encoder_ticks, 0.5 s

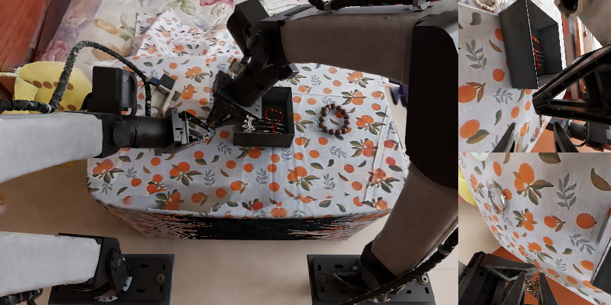R joints 31 108 75 -43 -34 42, 288 53 92, -12 59 -80, -16 -81 -57, 15. L joints -4 81 28 -3 54 -21, 258 72 85, 26 -83 -49, -16 -54 83, 39. Camera -34 23 565, 47 0 -88, 0 -100 0
2401,3276,2907,1554,1656,2529,15,1997,2969,2366,2010,2662,1806,39

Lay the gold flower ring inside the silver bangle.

2401,3278,2907,1552,1656,2528,11,1999,2968,2381,2016,2667,1805,0
